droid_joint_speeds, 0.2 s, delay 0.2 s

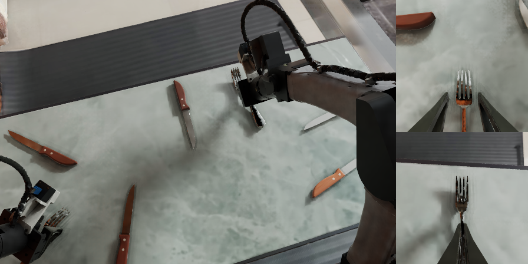R joints 3 117 77 -20 0 0, 486 -280 35, 49 4 -87, 6 -100 -1, 7. L joints 1 89 40 -23 19 45, 293 259 22, 29 -32 -90, -74 -67 0, 52. Camera 91 -22 701, 43 -13 -89, -29 -96 0

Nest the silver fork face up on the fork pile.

[0.00, 0.00, 0.00, 0.01, 0.00, 0.00, 0.64, 0.00, 0.00, 0.00, 0.00, 0.00, 0.00, 0.44]
